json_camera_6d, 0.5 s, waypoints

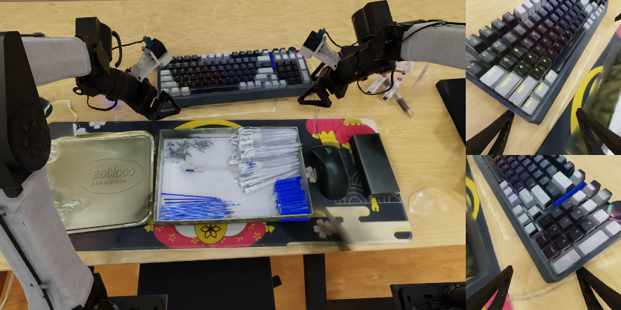R 190 -166 711, -62 20 76, 44 -71 55, 95. L -163 -128 676, 56 11 82, 67 52 -52, 95. Camera 575, 2 -47 -88
{"right": {"position": [0.190, -0.166, 0.711], "rotation": [-0.648, -0.673, -0.357, 0.441, -0.713, 0.546], "gripper": 0.095}, "left": {"position": [-0.163, -0.128, 0.676], "rotation": [0.488, -0.846, -0.216, 0.673, 0.522, -0.523], "gripper": 0.095}}

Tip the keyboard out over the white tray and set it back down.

{"right": {"position": [0.164, -0.200, 0.663], "rotation": [-0.569, -0.640, -0.517, 0.338, -0.755, 0.562], "gripper": 0.095}, "left": {"position": [-0.137, -0.167, 0.627], "rotation": [0.454, -0.778, -0.435, 0.522, 0.628, -0.577], "gripper": 0.095}}
